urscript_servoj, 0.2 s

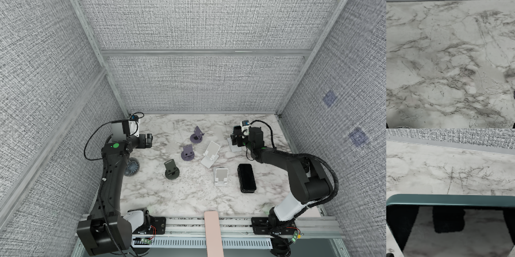R joints 13 96 48 19 0 0, 456 -205 114, 85 18 -49, 21 -98 1, 98. L joints 9 68 66 -43 9 8, 338 329 247, 73 -5 -68, -6 -100 1, 98. Camera -127 67 876, 64 1 -77, 0 -100 -1
servoj([0.2185, 1.6722, 0.8346, 0.3277, 0.0017, 0.0053]) # right
rq_move(1) # right
servoj([0.1557, 1.1782, 1.1583, -0.7464, 0.1573, 0.1372]) # left
rq_move(2) # left

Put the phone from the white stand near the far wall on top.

servoj([0.2268, 1.6858, 0.8534, 0.3669, 0.0145, 0.0196]) # right
rq_move(0) # right
rq_move(1) # left
